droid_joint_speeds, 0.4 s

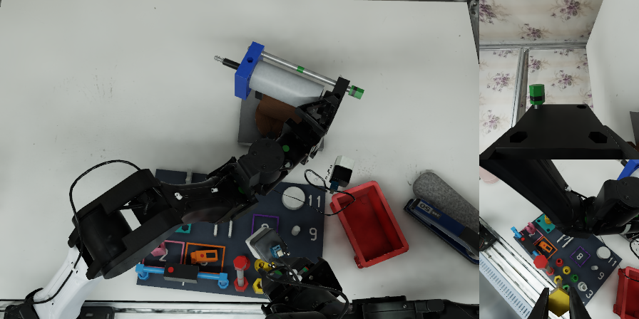R joints 94 61 70 -70 34 45, 74 -73 267, 54 45 -71, 64 -77 0, 17. L joints -55 131 74 56 -11 90, 374 -188 155, 71 -70 0, 1 1 -100, 79. Camera -23 -23 990, 34 0 -94, 1 -100 1

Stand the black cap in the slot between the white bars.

[0.00, -0.02, -0.08, 0.06, 0.00, 0.00, 1.00, 0.00, 0.00, 0.00, 0.00, 0.00, 0.00, 0.58]
